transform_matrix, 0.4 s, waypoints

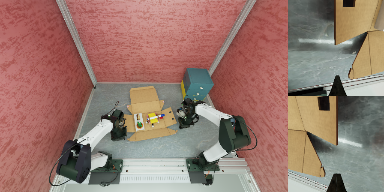R 230 -202 67, -14 23 -96, 17 -95 -26, 0. L 152 208 63, -8 -28 -96, 17 -95 26, 0. Camera -130 85 869, 64 -2 -77, -1 -100 2
right matrix: 0.975 0.172 -0.143 0.230 0.202 -0.951 0.233 -0.202 -0.096 -0.257 -0.962 0.067; gripper: 0.000
left matrix: 0.982 0.167 -0.083 0.152 0.138 -0.951 -0.276 0.208 -0.125 0.260 -0.958 0.063; gripper: 0.000

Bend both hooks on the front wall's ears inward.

right matrix: 0.969 0.166 -0.182 0.225 0.206 -0.952 0.227 -0.204 -0.135 -0.258 -0.957 0.062
left matrix: 0.983 0.166 -0.078 0.151 0.140 -0.952 -0.273 0.210 -0.120 0.258 -0.959 0.063
